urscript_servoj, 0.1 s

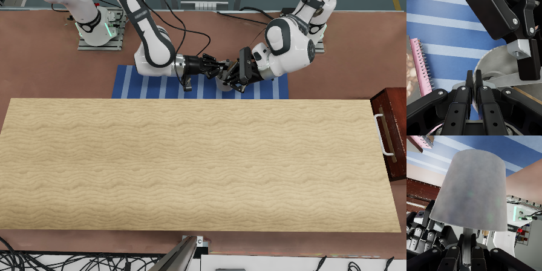R joints 66 25 -13 -125 125 120 14, 286 103 178, -15 95 -26, -95 -21 -23, 12. L joints -20 7 -19 -142 -83 145 120, 342 113 147, -10 -71 -69, -99 0 14, 7. Camera 880 27 1034, -32 -1 -95, -1 100 -1
servoj([1.1447, 0.4364, -0.2314, -2.1876, 2.1805, 2.0960, 0.2457]) # right
rq_move(219) # right
servoj([-0.3551, 0.1186, -0.3340, -2.4818, -1.4502, 2.5306, 2.0955]) # left
rq_move(236) # left

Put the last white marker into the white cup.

servoj([1.1454, 0.4206, -0.2310, -2.2029, 2.1775, 2.0977, 0.2488]) # right
rq_move(255) # right
rq_move(254) # left
